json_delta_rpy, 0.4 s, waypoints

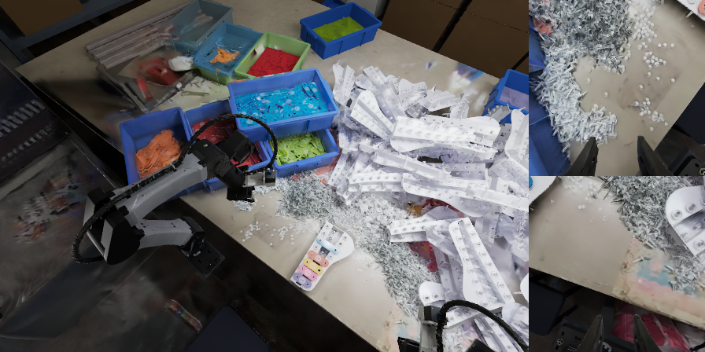R 161 -290 146, 36 16 -92, 40 -91 0, 29. L 224 242 132, 25 -34 -91, -76 -64 3, 38. Camera -8 -3 823, 39 32 -87, 64 -77 0

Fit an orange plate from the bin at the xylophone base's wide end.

{"right": {"position": {"x": 0.1, "y": 0.2, "z": 0.1}, "grip": 0.30}, "left": {"position": {"x": -44.3, "y": 145.2, "z": 19.3}, "rotation": {"roll": -5.4, "pitch": -5.1, "yaw": 17.9}}}
